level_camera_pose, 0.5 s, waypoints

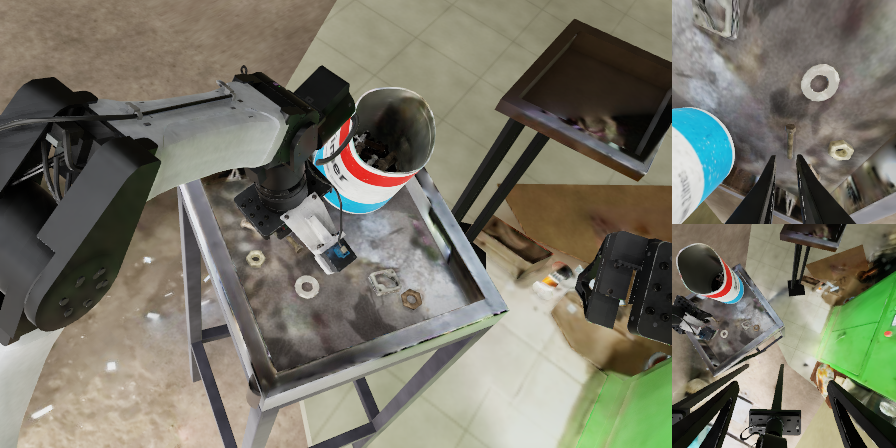R 322 385 204, 10 87 48, 97 2 -23, 95. L 59 656 415, 19 97 13, -74 23 -63, 23. Camera 694, 15 83 54, 98 -18 0
R581596301510587548597502477095 L515664354519597513426523437023

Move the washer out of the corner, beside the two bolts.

L522658337494599510431503428060
